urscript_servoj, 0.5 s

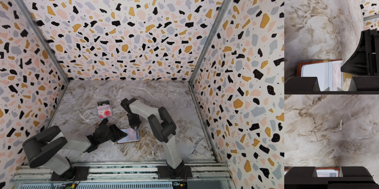R joints 40 120 91 -63 3 29, 259 -72 23, 0 -6 -100, 18 -98 6, 11. L joints -47 92 21 42 3 -73, 215 -3 29, 55 -67 -49, 9 -54 84, 15. Camera -123 -90 870, 64 -3 -77, -2 -100 2
servoj([0.6932, 2.0923, 1.5814, -1.0953, 0.0441, 0.5067]) # right
rq_move(217) # right
servoj([-0.8172, 1.6141, 0.3740, 0.7252, 0.0573, -1.2663]) # left
rq_move(204) # left

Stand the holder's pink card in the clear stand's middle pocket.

servoj([-0.8491, 1.7102, 0.4196, 0.7961, 0.0242, -1.2857]) # left
rq_move(201) # left
